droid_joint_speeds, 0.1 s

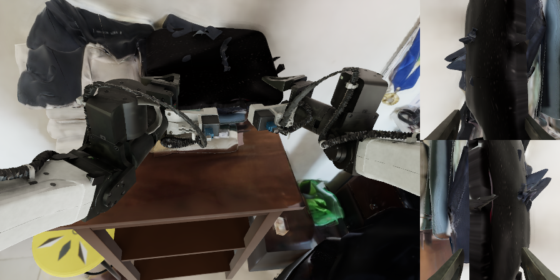R joints -7 91 48 25 -40 -91, 447 -199 201, 81 54 -24, 30 -3 95, 65. L joints -33 96 53 33 -7 84, 434 -5 223, 89 -43 -17, -19 0 -98, 64. Camera 54 -7 554, 61 -13 -78, -12 -99 7

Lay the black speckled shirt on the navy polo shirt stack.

[0.01, 0.00, -0.02, 0.04, 0.04, 0.01, 0.30, 0.00, 0.00, -0.02, 0.04, 0.01, 0.01, 0.30]
